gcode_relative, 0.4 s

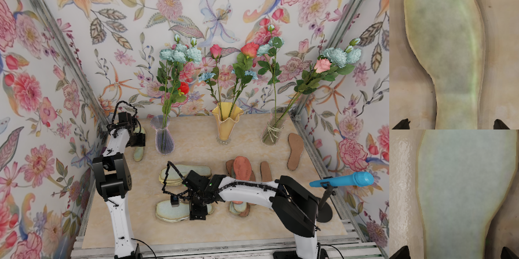R 204 97 38, -2 40 -91, 100 3 -1, 79. L 557 373 49, 40 1 -91, 1 -100 0, 72. Camera -80 79 883, 65 -2 -76, -5 -100 -2

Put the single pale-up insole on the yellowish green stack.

T1 G91 G1 X29.9 Y-61.8 Z51.2 A-1.4 B0.2 C-14.8 S71.9
T2 G91 G1 X-5.9 Y-0.9 Z-10.7 A0.0 B1.2 C0.3 S72.0
